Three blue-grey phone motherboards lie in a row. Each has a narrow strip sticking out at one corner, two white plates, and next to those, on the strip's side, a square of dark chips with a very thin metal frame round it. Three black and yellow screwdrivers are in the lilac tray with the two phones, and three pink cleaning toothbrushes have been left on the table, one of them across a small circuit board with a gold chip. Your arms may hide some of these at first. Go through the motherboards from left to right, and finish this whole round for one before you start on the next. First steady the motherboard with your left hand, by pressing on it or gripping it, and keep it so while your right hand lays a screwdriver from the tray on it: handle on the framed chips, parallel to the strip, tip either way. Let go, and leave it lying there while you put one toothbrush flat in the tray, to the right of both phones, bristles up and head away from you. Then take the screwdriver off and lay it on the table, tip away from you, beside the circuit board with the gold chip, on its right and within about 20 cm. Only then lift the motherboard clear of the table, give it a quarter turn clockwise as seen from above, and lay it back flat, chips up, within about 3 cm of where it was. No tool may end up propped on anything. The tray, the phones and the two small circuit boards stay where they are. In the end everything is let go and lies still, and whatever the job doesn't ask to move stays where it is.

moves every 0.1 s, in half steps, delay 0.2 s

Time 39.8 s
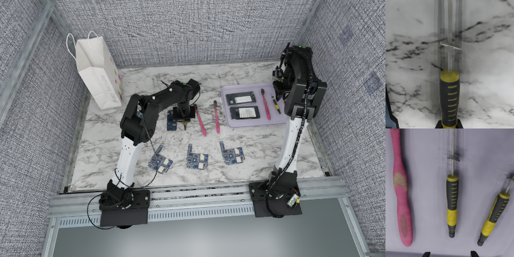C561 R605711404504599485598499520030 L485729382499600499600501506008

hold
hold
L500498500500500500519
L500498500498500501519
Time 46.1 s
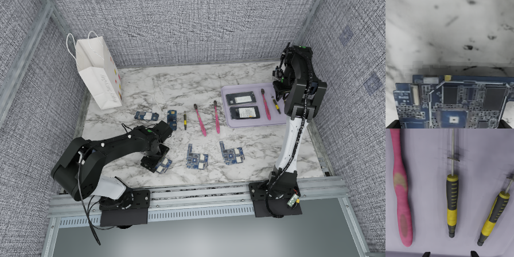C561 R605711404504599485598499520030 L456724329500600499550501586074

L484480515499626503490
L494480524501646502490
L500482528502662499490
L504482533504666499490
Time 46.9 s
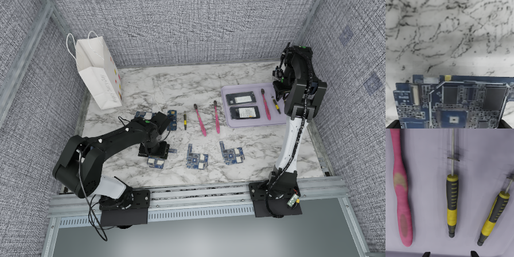C561 R605711404504599485598499520030 L456721336499600499598501479074

L506534526509520496490
L499534513506506498490
L497528510504500499490
L497516510504500499490
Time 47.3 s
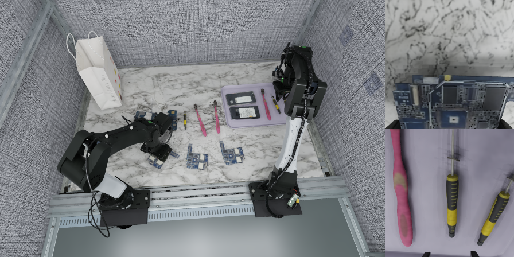C561 R605711404504599485598499520030 L457725338499600500589500454074

L497510508502500499490
L497502508
L497498508
L497496510
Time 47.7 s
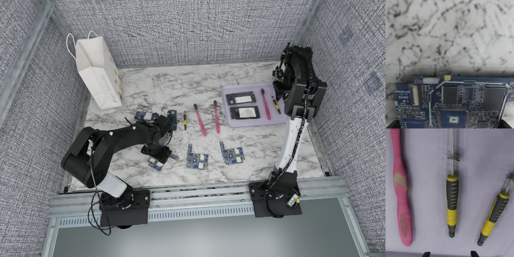C561 R605711404504599485598499520030 L457729337499600499589500454074

L497496510
L497496510
L498496507
L500496504
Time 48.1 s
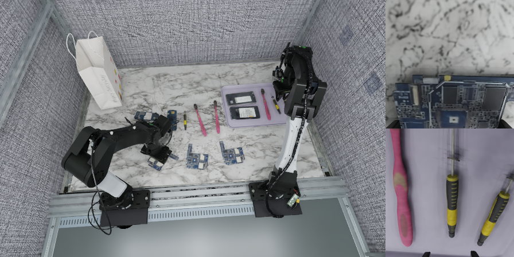C561 R605711404504599485598499520030 L456729338499600499589500455074

L500496504
L500496504
L501496504
L501496504
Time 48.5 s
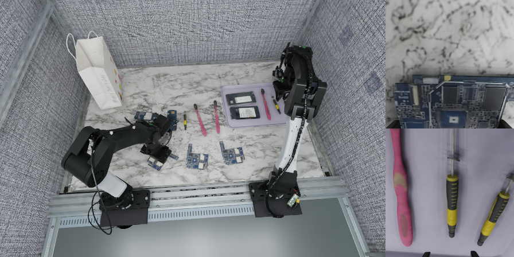C561 R605711404504599485598499520030 L456729338499600499589500454074

L503496503
L503496503
L503496503
L503496501
L503498501
L501498502
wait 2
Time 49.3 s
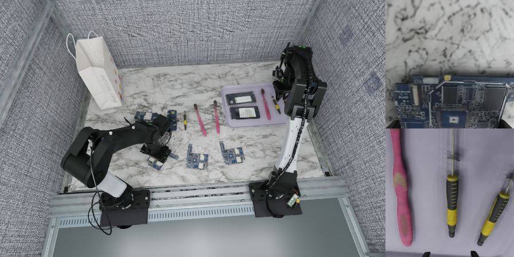C561 R605711404504599485598499520030 L456729338499600499589500454074

L501500502500500500519
L500500500500500500519
L500486500500500500514
L501474502
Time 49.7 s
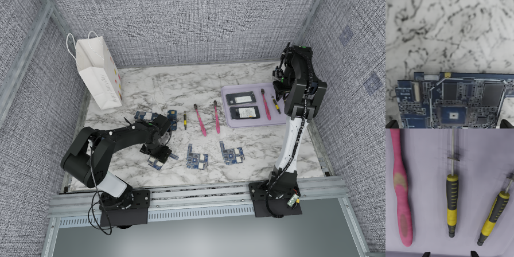C561 R605711404504599485598499520030 L456729338499600500589500454084

L502446499
L502424499501502502500
L536416482514516508500
L570420465527530515500
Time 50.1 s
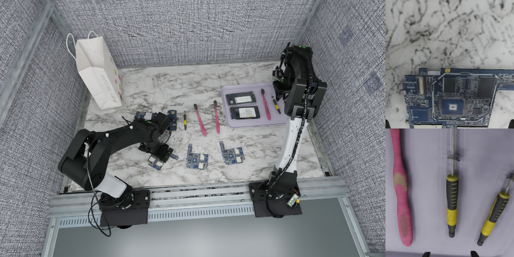C561 R605711404504599485598499520030 L457724340501600502589500454091

L608448446540544527460
L618470451551544534460
L621484465561540541460
L624490478568538545460
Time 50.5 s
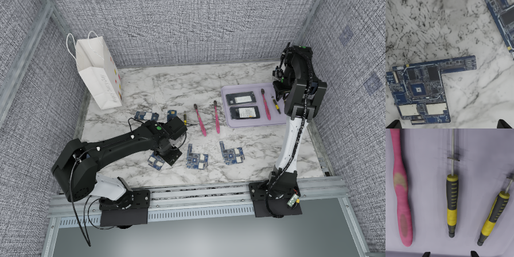C561 R605711404504599485598499520030 L473711333499599517575512435063

L625494487568532545460
L622496488565528542476
L587504497551516532494
L555512503537506524500
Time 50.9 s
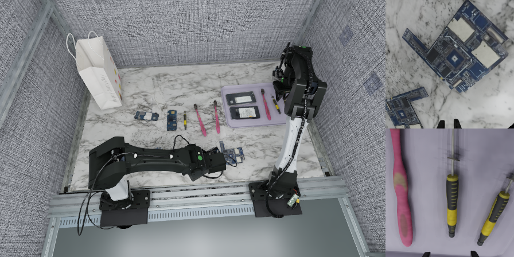C561 R605711404504599485598499520030 L498711325490589545548544424003

L514506510525500516500
L495502515518496513500
L487500511514498510500
L488500509512498508500
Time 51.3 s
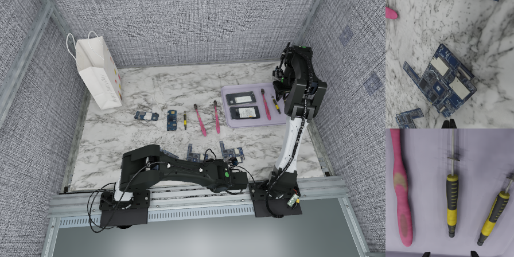C561 R605711404504599485598499520030 L510712324486580558539559429000

L490502508509498507500
L490502508509498507500
L491504505507498508500
L494504502504500505500
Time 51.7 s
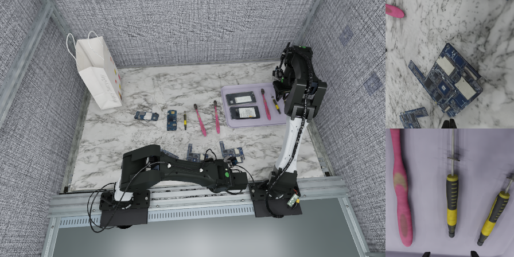C561 R605711404504599485598499520030 L509712325484578560539561431000

hold
hold
hold
hold
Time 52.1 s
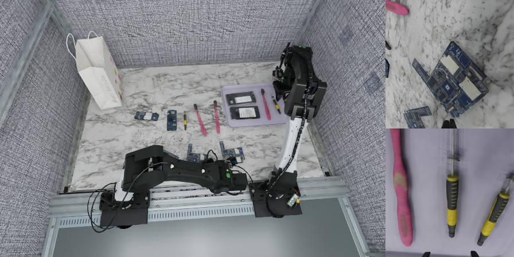C561 R605711404504599485598499520030 L508712325482576562538564433000

hold
R505526518506500498508 L517516517509502496500
R509552535514500497508 L537534535520504490500
R507566525512500498505 L534558538519504493500
R504568516506500500500 L524574536515502499500
R503552507504500499500 L506568526508502503500
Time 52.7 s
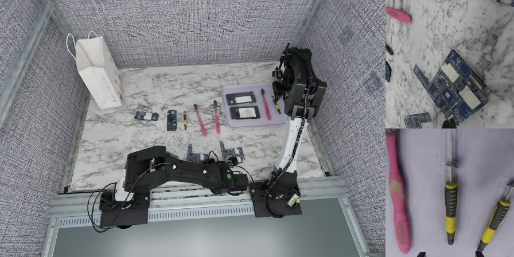C561 R605715405504599486598499520037 L510714327484574566538566436000

R503538507504500499500 L495558521504500505500
R503534503 L489542517
R503528501500500500500 L489534515500500504500
R501522502 L488528513
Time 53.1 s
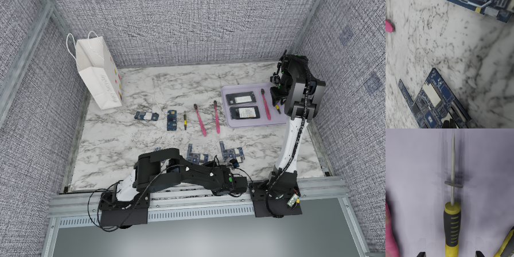C561 R605722404504599485598499520038 L512723330483571569537569438000

R501518502500500500500 L485524512498500507500
R502516499 L487520511498500507500
R501512504 L489516511498500507500
R501512504 L489514511
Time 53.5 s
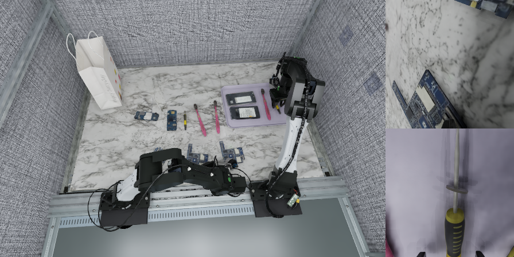C561 R605724403504599485598499520038 L511726330483570569537569438000

R501512504 L491512510
R501512504 L490512508
R501512502 L490512508
R500512500 L492512507
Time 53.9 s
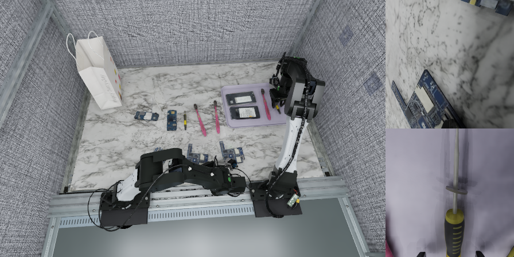C561 R605724403504599485598499520038 L511726330482570569536570438000

R501510497 L493510505
R501508497 L496510500
R501508497 L495510498
R499506498 L497510497
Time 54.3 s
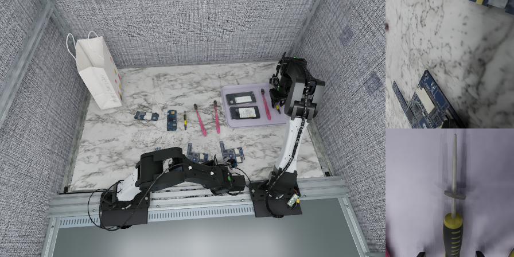C561 R605725404504599486598499520038 L510726332482570570535571439000

R499506498 L497510497
R499506498 L497510497
R499506498 L497508497
R499506498 L497508497
R499506498 L497508497
R499504498 L496508495
R499504498 L497508497
L497508497
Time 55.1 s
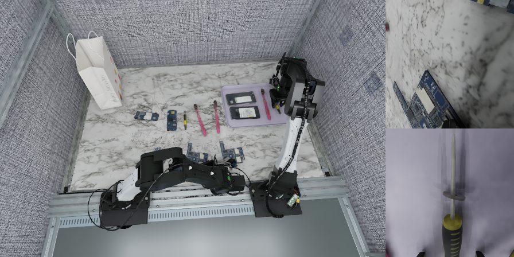C561 R605725403504599486598499520038 L510726332482569570535571439000

L497508497
R500502500498500501462 L497508497
R500502500498500501462 L497508497
R500500500 L497508497
R500500500500500500509 L497508497
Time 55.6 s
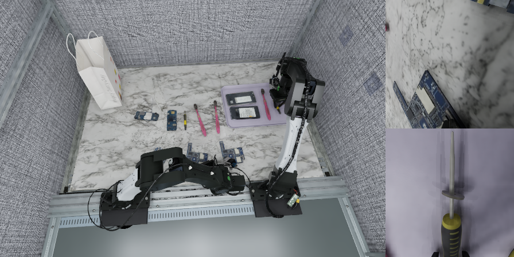C561 R606725403504599485598499520012 L510726332482569570535571439000

R500500500500500500509 L496508495
R500500500500500500508 L497508497
L496508495
R500500500500500500484 L497508497
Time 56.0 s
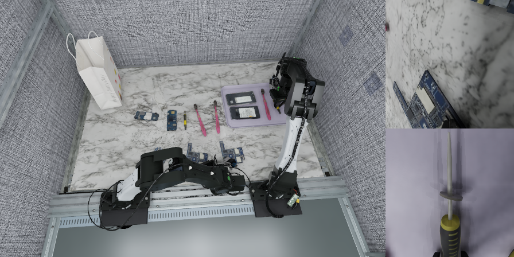C561 R606725403504599485598499520015 L510726332482569570535571439000

R500500500500500500484 L497508497
R500500500500500500493 L496508495
R500500500500500500493 L496508495
R500500500500500500493 L496508495
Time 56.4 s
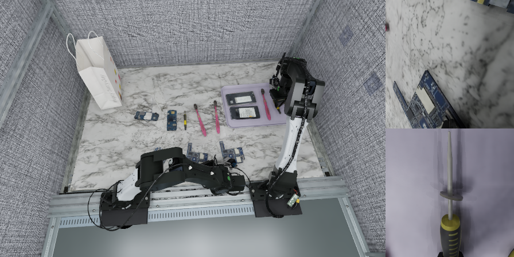C561 R606725403505599485598499520008 L510726332482569570535571439000

L496508495
L497508497
R500486500 L497508497
R500474500 L496508495
R497442499 L496508495
R494414500 L496508495
R454406475502504499493 L496508495
R413412445500508500493 L496508495
R374428417500510500493 L496508495
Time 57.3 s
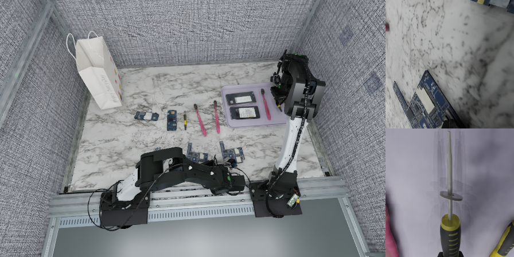C561 R606720404504599485598499519008 L510726332482569570535571439000

R352432420506512500493 L496508495
R350446427513516501493 L497508497
R355458435516522502493 L496508495
R358468436516524502493 L496508495
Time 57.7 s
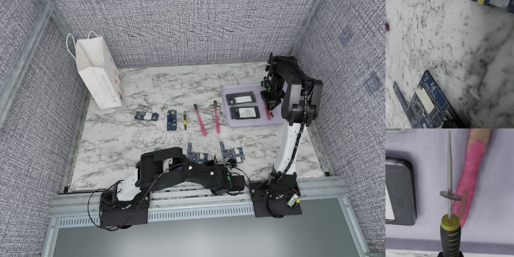C561 R587714389506597478598499519008 L510726332482569570535571439000

R354470436516526502493 L496508495
R352470432514526503493 L496508495
R351470430515528505493 L496508495
R353470430513528506493 L496508495
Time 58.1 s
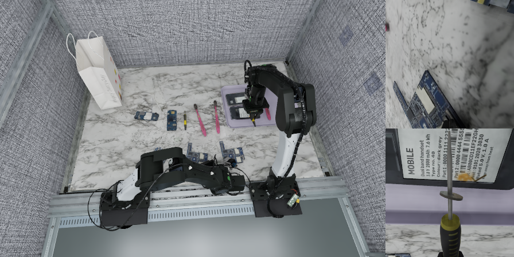C561 R565712375507598480599496514008 L510726332482569570535571439000

R355472427511530507493 L496508495
R354472425509530507493 L496508495
R354472421509530507493 L496508495
R354472419507530508493 L496508495
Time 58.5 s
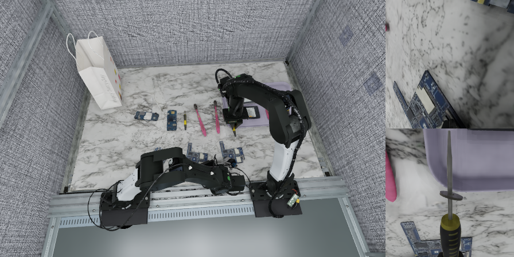C561 R544711364507598482599495509008 L510726332482569570535571439000

R352470421507530508493 L496508495
R353474428508530510493 L496508495
R354488431505530509493 L496508495
R386508443500526506493 L496508495
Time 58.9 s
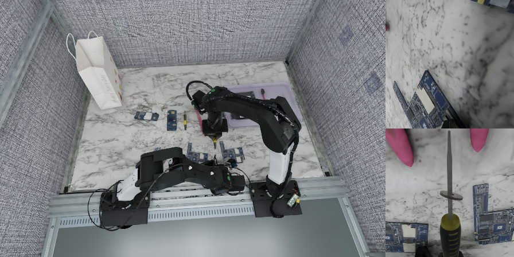C561 R519709348506599485600495501008 L510726332482569570535571439000

R411516457500522506493 L496508495
R447506479500516506493 L496508495
R467492498503512507493 L496508495
R476484505504508509493 L496508495
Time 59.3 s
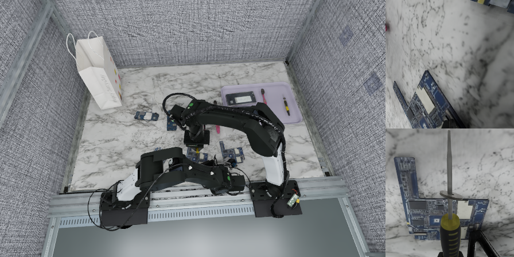C561 R503712338505599485600494494008 L510726332482569570535571439000

R478482504504506509493 L496508495
R480484503504504509493 L496508495
R482484503503502507493 L496508495
R484484504503502507493 L496508495
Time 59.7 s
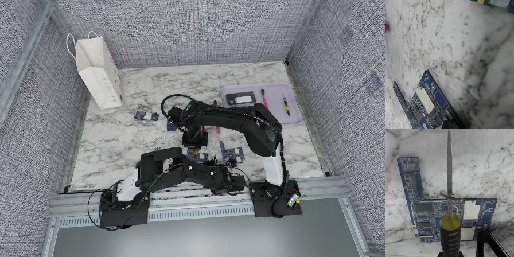C561 R501713337504599485599494490008 L510726332482569570535571439000

R488486502502500506493 L496508495
R496490500 L496508495
R497492499 L496508495
R499494498 L496508495
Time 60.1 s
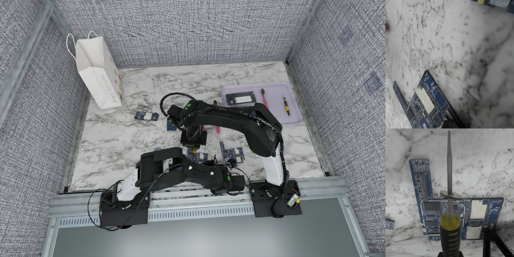C561 R499712338502599486599496488008 L510726332482569570535571439000

R499494498 L496508495
R499494498 L498508494
R499494498 L498508494
R500494500 L496508495
R500494500 L496508495
L496508495
L498508494
L498508494
